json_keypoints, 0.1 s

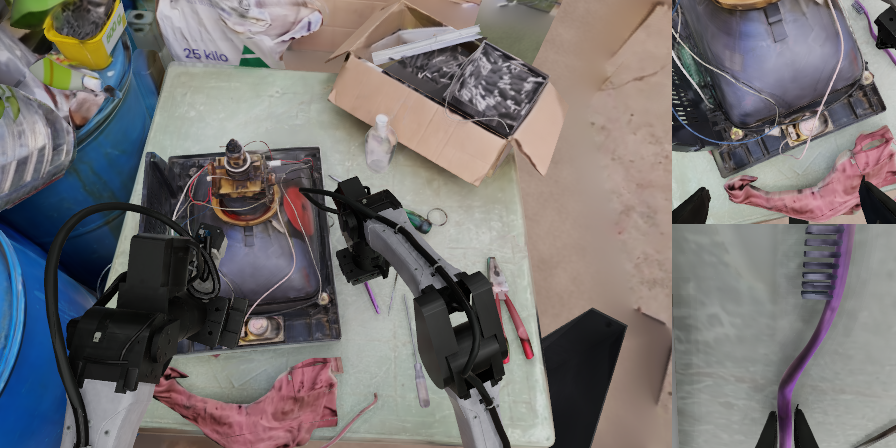R 403 -33 15, -3 -1 -100, 41 -91 0, 9. L 259 203 248, 46 -9 -88, -23 -97 -2, 91. Camera 33 20 931, 47 1 -88, 4 -100 1
{"right": {"points": [406.3, -31.5, 135.4, 397.1, -19.5, 15.5, 409.0, -45.8, 15.4]}, "left": {"points": [203.7, 213.7, 353.8, 246.0, 148.7, 246.8, 272.0, 256.5, 249.0]}}

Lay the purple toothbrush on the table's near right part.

{"right": {"points": [406.9, -31.3, 139.2, 399.5, -23.3, 19.2, 407.8, -41.5, 19.2]}, "left": {"points": [203.8, 213.8, 353.6, 246.2, 148.9, 246.6, 272.2, 256.6, 248.9]}}
